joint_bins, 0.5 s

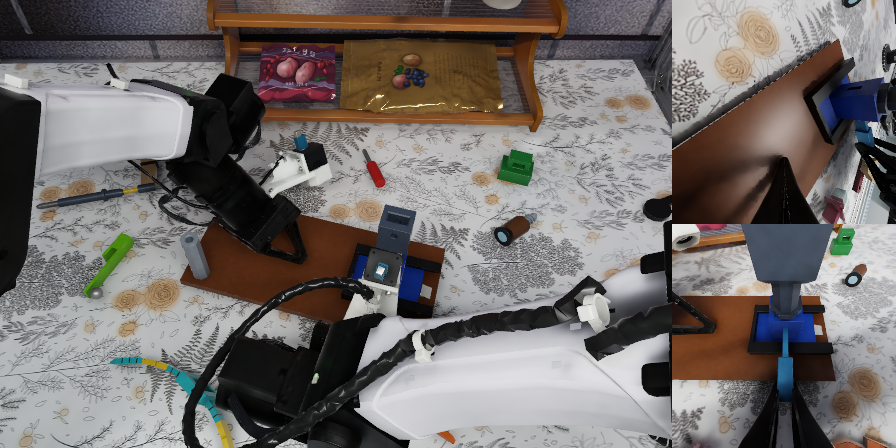R joints 71 107 59 -38 49 86, 223 -46 41, 72 -22 -66, -29 -96 -1, 14. L joints -24 123 85 -46 37 20, 338 41 25, -18 -58 -79, -67 -52 53, 0. Camera -30 4 590, 59 -2 -81, -2 -100 1

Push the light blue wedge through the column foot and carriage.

119 125 125 138 125 116 0 128 128 128 128 128 128 0
